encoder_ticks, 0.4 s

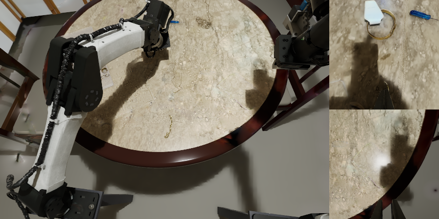R joints 8 102 94 -63 0 7, 400 -256 169, 32 4 -95, 1 -100 -4, 13. L joints -22 149 126 -29 -16 -30, 613 114 32, 66 4 -75, 20 -97 13, 1. Camera 53 -7 549, 44 10 -89, 11 -99 -6
2136,3210,3114,1333,2049,2132,13,1802,3740,3481,1721,1864,1701,1

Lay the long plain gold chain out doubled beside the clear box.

2136,3210,3114,1333,2049,2132,13,1797,3757,3501,1708,1824,1658,0
